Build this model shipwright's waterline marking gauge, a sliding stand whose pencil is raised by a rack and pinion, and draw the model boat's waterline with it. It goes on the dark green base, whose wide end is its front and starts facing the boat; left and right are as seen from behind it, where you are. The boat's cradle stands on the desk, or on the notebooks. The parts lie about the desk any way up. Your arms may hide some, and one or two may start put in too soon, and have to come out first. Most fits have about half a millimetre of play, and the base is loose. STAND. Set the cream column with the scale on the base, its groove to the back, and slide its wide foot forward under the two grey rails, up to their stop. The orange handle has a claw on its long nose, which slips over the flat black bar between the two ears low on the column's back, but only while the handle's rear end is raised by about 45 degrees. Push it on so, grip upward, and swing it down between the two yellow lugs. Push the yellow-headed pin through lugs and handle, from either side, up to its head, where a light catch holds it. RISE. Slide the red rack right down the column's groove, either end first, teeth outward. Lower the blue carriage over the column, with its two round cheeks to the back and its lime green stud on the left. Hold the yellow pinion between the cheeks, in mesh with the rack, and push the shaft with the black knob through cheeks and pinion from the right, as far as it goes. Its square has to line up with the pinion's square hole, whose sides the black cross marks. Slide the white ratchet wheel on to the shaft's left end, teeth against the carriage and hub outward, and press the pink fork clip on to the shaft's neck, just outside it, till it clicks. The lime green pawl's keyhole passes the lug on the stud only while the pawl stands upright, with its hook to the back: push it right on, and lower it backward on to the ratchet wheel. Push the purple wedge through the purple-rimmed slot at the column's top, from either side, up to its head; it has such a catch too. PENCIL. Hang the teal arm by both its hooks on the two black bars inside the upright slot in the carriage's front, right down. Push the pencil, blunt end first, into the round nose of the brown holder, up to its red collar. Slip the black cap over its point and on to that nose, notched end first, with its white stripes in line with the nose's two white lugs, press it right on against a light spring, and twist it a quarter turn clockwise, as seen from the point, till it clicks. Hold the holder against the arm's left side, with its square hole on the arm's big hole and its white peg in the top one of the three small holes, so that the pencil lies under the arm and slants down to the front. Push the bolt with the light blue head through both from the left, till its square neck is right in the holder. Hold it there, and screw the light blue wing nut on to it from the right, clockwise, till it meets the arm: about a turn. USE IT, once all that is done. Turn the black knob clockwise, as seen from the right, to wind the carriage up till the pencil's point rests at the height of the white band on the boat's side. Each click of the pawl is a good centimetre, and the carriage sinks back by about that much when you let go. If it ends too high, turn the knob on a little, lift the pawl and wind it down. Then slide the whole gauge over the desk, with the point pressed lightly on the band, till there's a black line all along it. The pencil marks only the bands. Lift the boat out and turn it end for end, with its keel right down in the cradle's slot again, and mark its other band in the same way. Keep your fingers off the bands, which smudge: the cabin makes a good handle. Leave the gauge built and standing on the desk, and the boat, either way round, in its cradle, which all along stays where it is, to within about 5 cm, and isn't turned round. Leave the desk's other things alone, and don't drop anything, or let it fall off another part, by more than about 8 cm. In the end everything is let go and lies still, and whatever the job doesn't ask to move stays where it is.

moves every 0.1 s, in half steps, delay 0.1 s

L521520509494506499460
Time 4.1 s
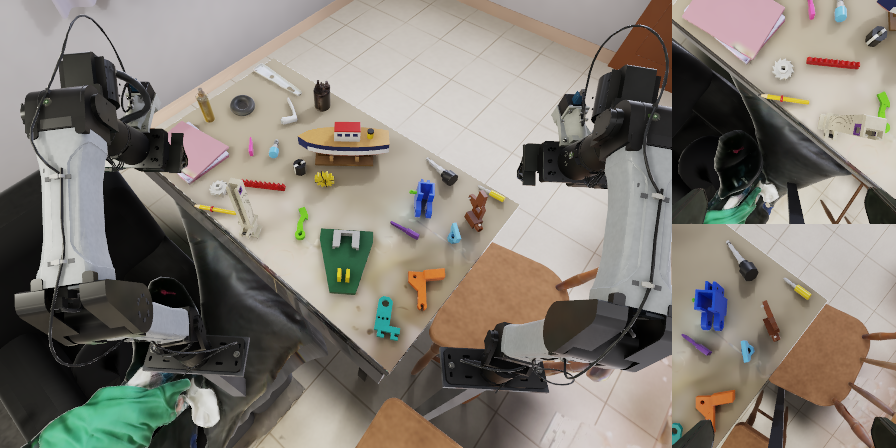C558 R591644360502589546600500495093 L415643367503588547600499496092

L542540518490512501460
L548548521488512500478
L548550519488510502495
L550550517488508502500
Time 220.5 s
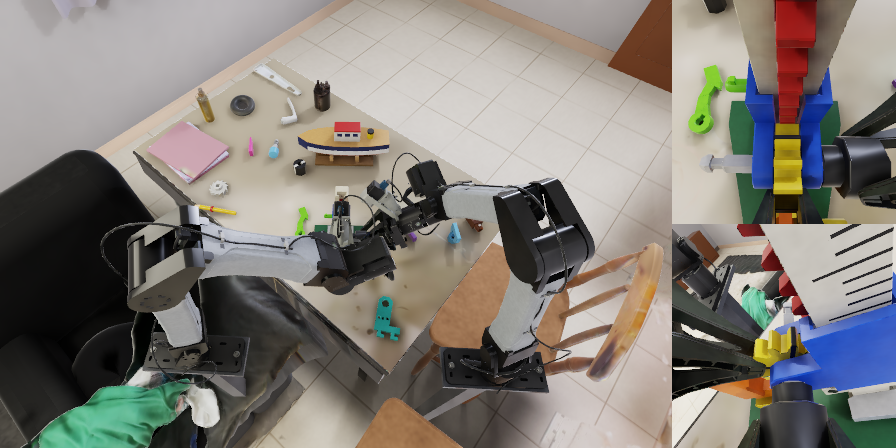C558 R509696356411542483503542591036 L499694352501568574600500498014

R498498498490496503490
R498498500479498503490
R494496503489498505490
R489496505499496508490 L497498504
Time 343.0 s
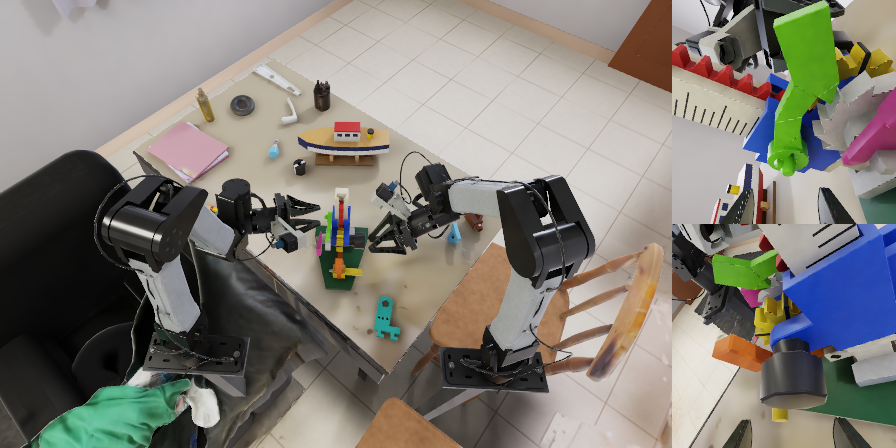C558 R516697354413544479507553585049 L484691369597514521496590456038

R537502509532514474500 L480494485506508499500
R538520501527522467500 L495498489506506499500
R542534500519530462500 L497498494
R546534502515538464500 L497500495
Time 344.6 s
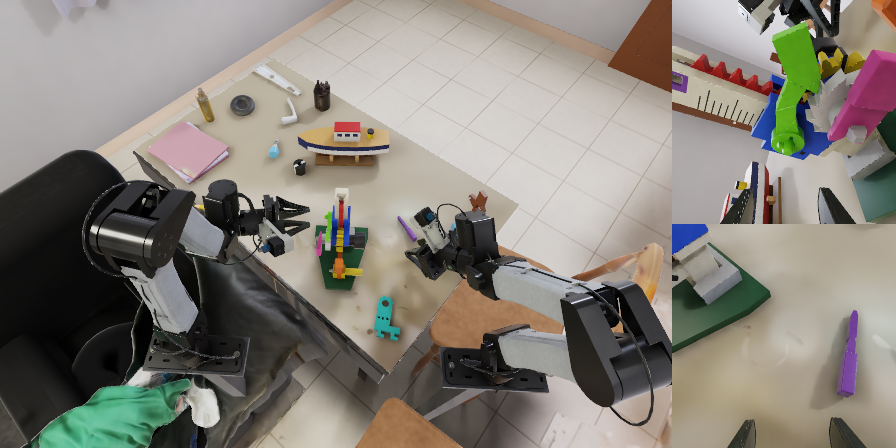C558 R542706356449564558577504564044 L481690367597513519496591459038

R538496515512538502500
R534498519514536502500
R528498514510530501500
R520504515504522501500
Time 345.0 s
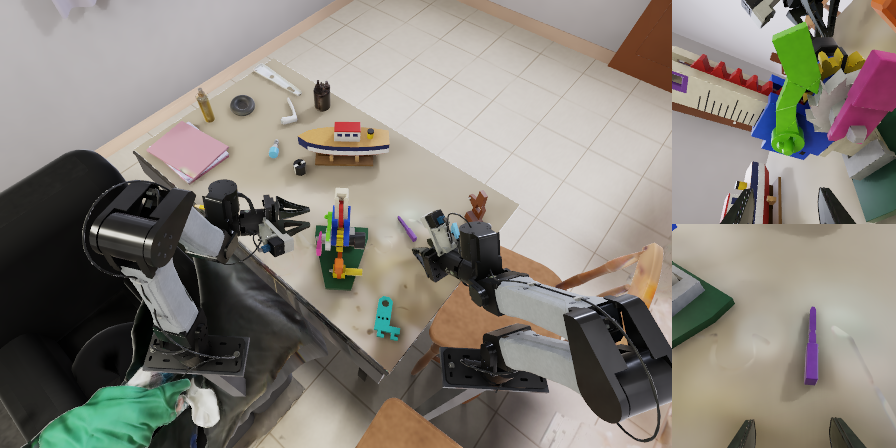C558 R546707358457560568585501552044 L481690367597513519496591459038

R512502518504518501500
R507508519504514501500
R506510517502512498500
R506514515500512498500
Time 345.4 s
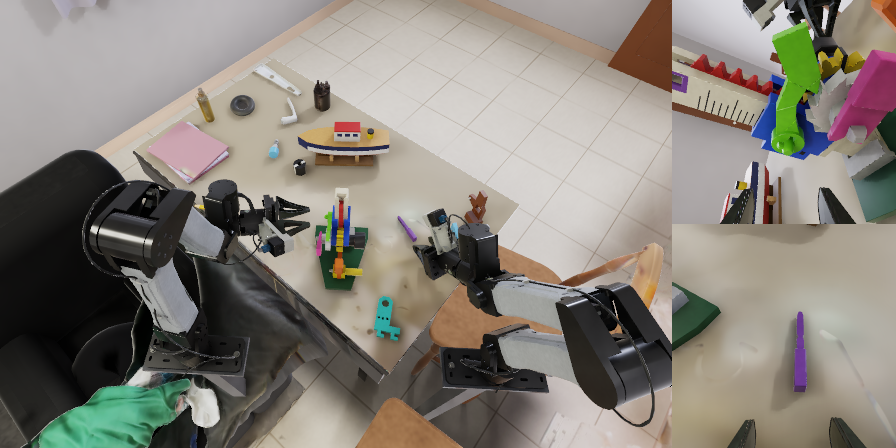C558 R547708361459558571587502549044 L481690367597513519496591459038

R504510515502510498500
R505504511502510500500
R505500507502508498500
R505496505502508498500
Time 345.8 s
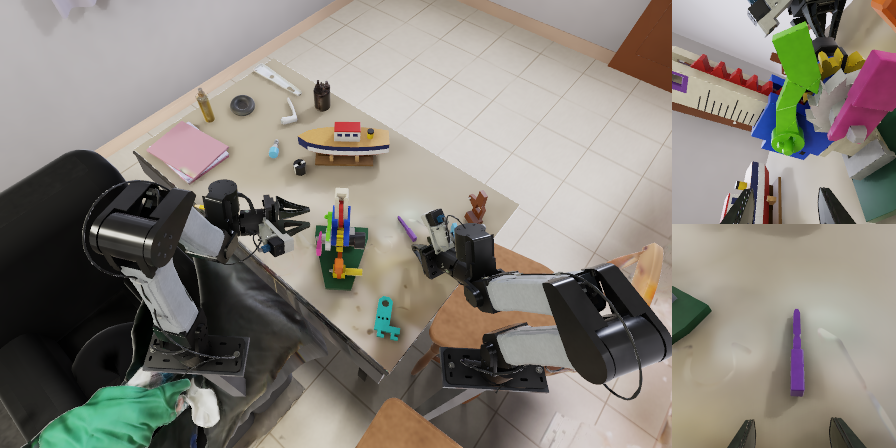C558 R546709362460558571588502548044 L481690367597513519496591459038

R505496505502508498500
R505494507502508500500
R505494507502508500500
R505494505502506500500
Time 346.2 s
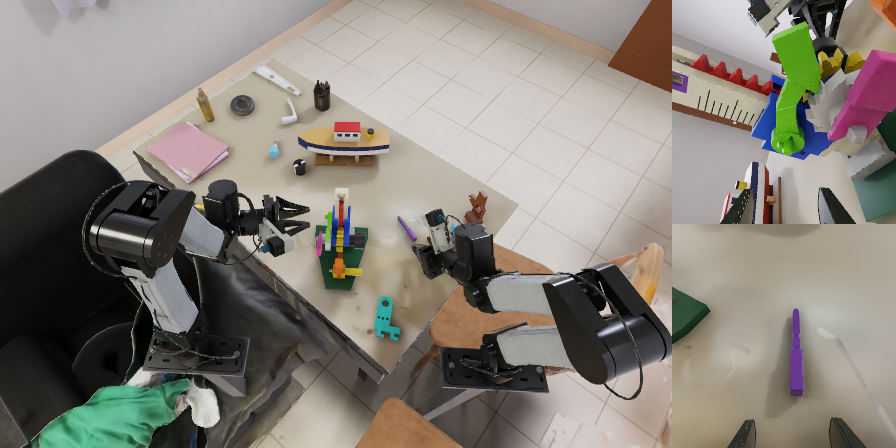C558 R547709362461558571588502547044 L481690367597513519496591459038

R503494505
R501494504
R500494502
R500494502
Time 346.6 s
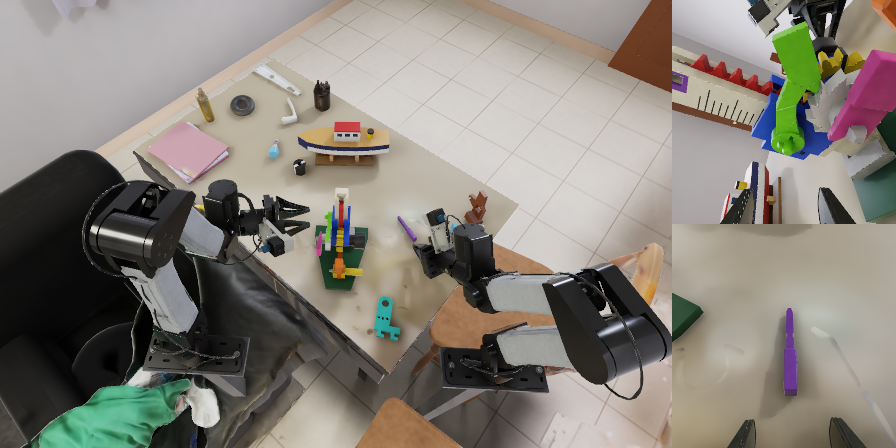C558 R547709362463558572589501545044 L481690367597513519496591459038

R500496502
hold
hold
R492508513
R487516522500502500500
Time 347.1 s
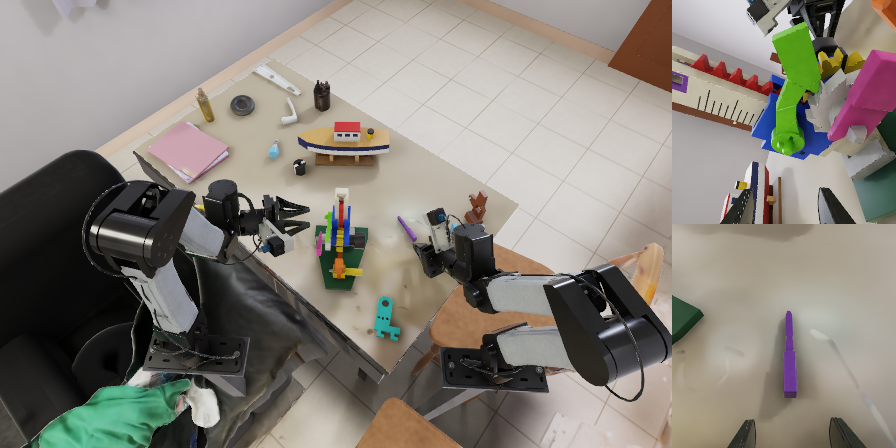C558 R547708363462556574589501545044 L481690367597513519496591459038

R489524519
R489518523
R488508529
R488510529
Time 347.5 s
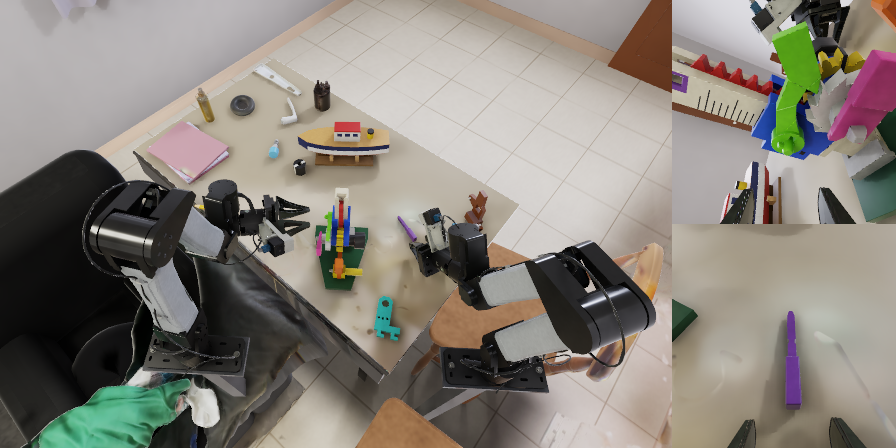C558 R545712365463557573589501545044 L481690367597513519496591459038

R491508519
R492508517
R491506521
R491510523
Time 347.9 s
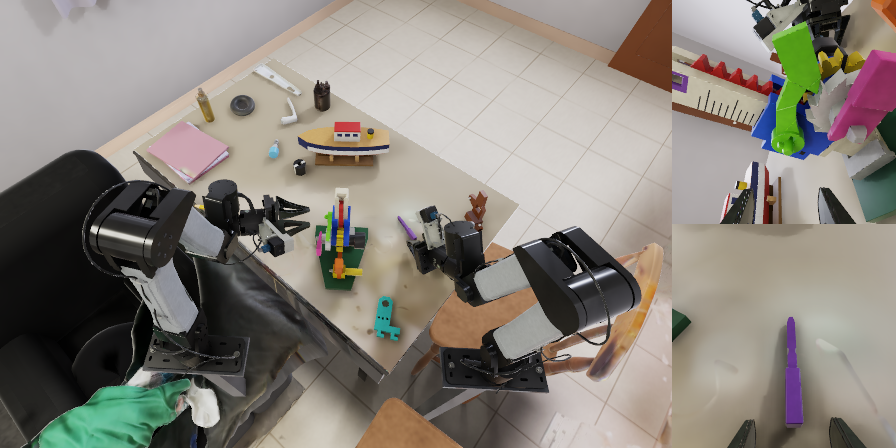C558 R544714367463558573589501545044 L481690367597513519496591459038

R491510523
R492508517
R492504513
R494502511
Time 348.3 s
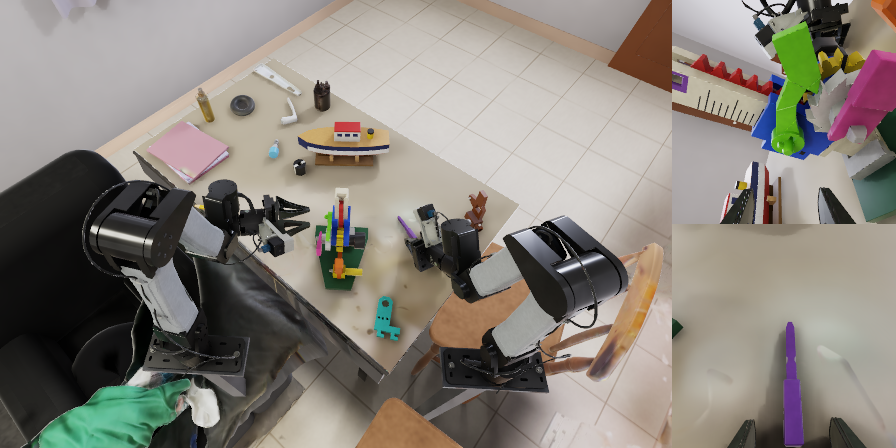C558 R544715369463558573590501545044 L481690367597513519496591459038

R494502511
R497502510
R497500510
R497500508
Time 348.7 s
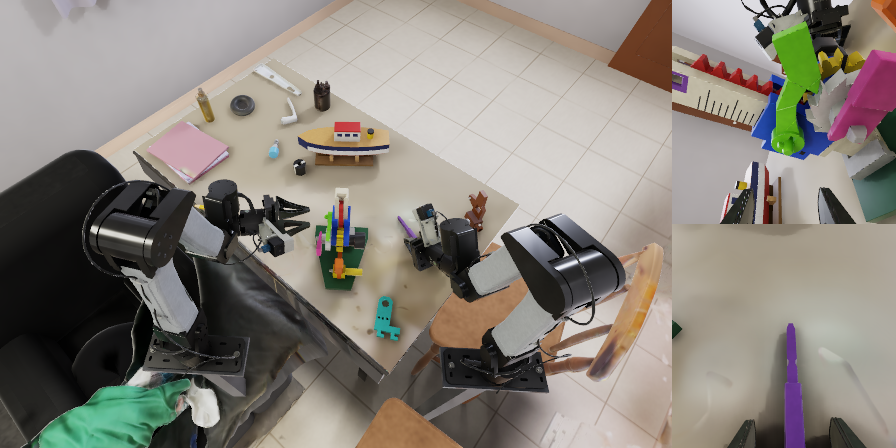C558 R543715370463558573590501544044 L481690367597513519496591459038

R497500504
hold
hold
R500500500500502500460
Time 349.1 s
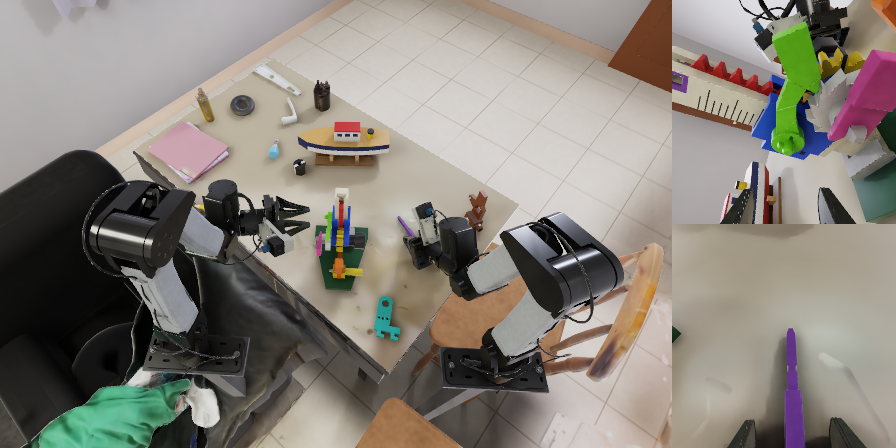C558 R543715370463558573590501544044 L481690367597513519496591459038

R500500500500500500460
R500500500500500500480
R500500500500500500491
R500500500500500500491
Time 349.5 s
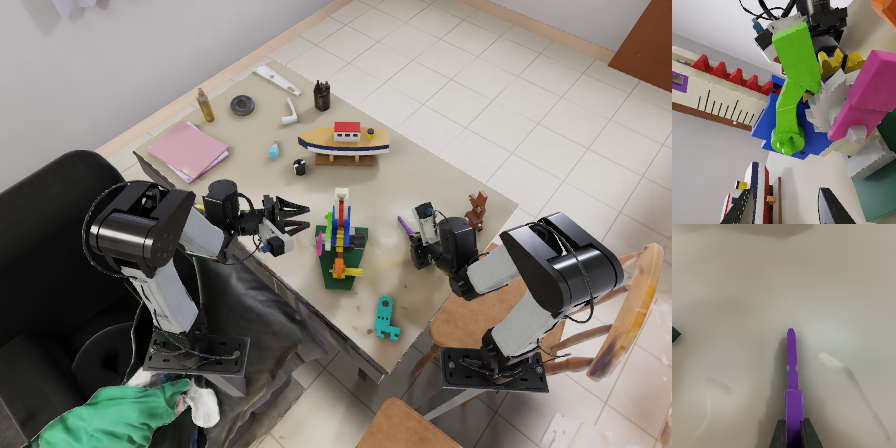C558 R543715370463558573590501544010 L481690367597513519496591459038

R500500500500500500491
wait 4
R500476500 L493492507484496496531
R498450500498498498491 L484486512471494490531
R494438501499490496491 L478480515459492486514
R484432512505480495491 L478476515454494484500
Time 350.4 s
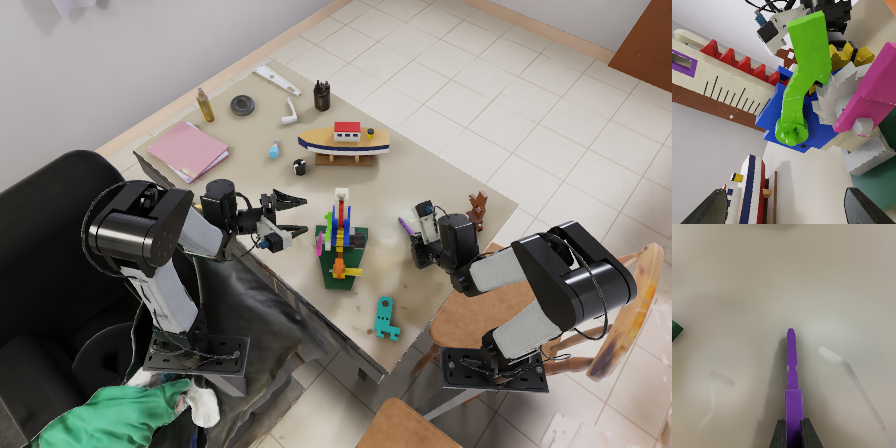C558 R543712369465563569590502544010 L479689369597512522501586449069

R473442519505468493491 L480472513452496481500
R466456511501458492491 L480466513452496479500
R467460508501450492491 L480462513452498479500
R465456505503446494491 L480462513452498479500
